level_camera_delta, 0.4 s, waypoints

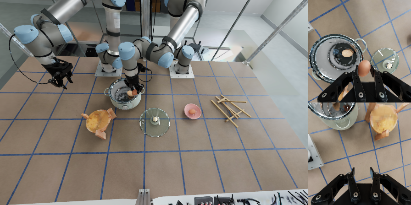R -533 582 455, -3 99 -10, -23 -10 -97, 56. L -94 615 445, 5 100 -3, 89 -6 -46, 44. Camera 807, 5 86 50, 100 -6 0

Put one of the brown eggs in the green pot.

R500500500500500500499 L393508522504500506460
